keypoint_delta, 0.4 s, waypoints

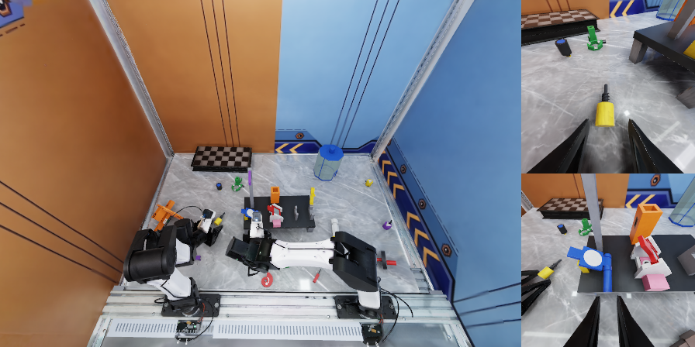R -19 793 376, -1 53 85, 100 0 2, 21. L -205 878 437, 45 50 74, 86 -2 -51, 52. Camera 897, -1 77 64, 100 1 0

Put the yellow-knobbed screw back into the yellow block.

R500500500505500500496500500 L502501510492503505499500498
